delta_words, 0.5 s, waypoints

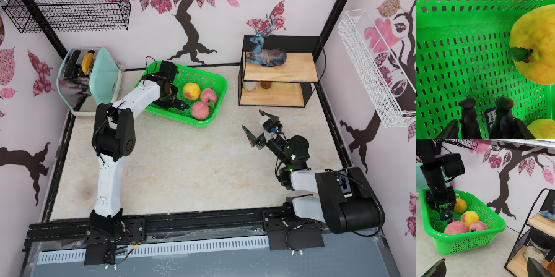R 146 699 454, -62 -5 78, 76 -28 59, 77. L -189 830 653, -10 88 45, 46 -37 81, 50. Camera 882, -1 88 48, 100 1 0

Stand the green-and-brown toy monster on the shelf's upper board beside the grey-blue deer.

R left 17 up 6 near 9 tipaway 4 ccw 2 tipright 2 close 1 L right 14 up 84 near 7 tipaway 4 cw 6 tipright 5 close 42
